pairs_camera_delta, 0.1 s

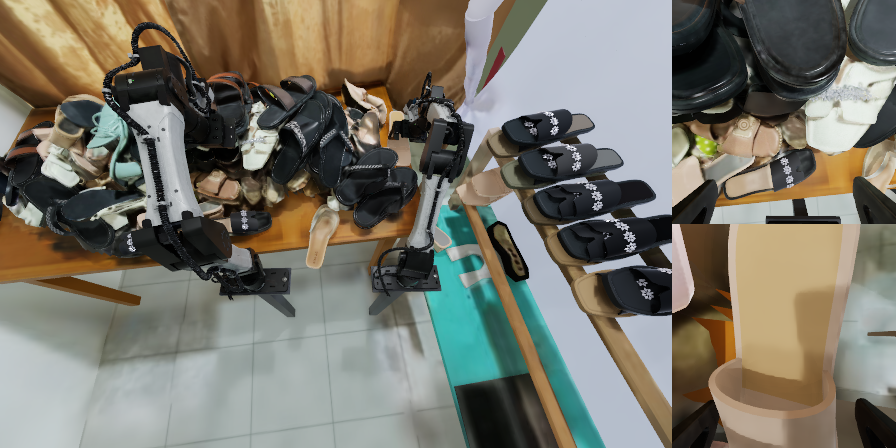R 257 -340 1009, -33 3 94, 94 -1 33, 94. L -300 -205 637, -3 -1 100, 100 -3 3, 94. Camera 917, 1 -45 -89

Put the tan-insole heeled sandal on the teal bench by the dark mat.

R: position x=-6 y=+9 z=+15 rotation rx=-1.9 ry=+1.3 rz=+0.4
